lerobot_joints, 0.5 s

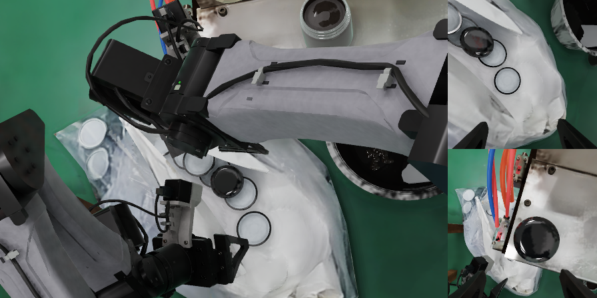R joints 52 115 84 -37 21 42, 329 95 372, 48 6 -87, 10 -100 -1, 80. L joints 11 144 24 43 34 24, 219 180 134, 27 -52 -81, -37 -84 41, 75. Camera 18 -5 1013, 36 15 -92, -24 -94 -25
{"right_j1.pos": 51.9, "right_j2.pos": 115.3, "right_j3.pos": 84.2, "right_j4.pos": -36.6, "right_j5.pos": 20.8, "right_j6.pos": 41.9, "right_grip.pos": 87, "left_j1.pos": 10.8, "left_j2.pos": 143.6, "left_j3.pos": 24.0, "left_j4.pos": 42.8, "left_j5.pos": 33.9, "left_j6.pos": 24.0, "left_grip.pos": 82}

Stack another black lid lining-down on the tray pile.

{"right_j1.pos": 55.6, "right_j2.pos": 103.1, "right_j3.pos": 75.0, "right_j4.pos": -40.5, "right_j5.pos": 8.8, "right_j6.pos": 58.7, "right_grip.pos": 87, "left_j1.pos": 5.9, "left_j2.pos": 145.5, "left_j3.pos": 27.5, "left_j4.pos": 43.3, "left_j5.pos": 31.8, "left_j6.pos": 18.4, "left_grip.pos": 82}
